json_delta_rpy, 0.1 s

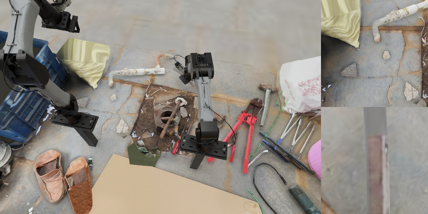R 544 -169 100, 45 13 -88, 75 -59 30, 17. L 280 355 617, 46 1 -89, -1 -100 -2, 92. Camera -349 -194 1192, 50 11 -86, 22 -98 0

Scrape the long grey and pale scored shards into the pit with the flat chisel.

{"right": {"position": {"x": 5.9, "y": -11.9, "z": -5.0}, "rotation": {"roll": -0.4, "pitch": -1.1, "yaw": -0.7}, "grip": 0.00}}
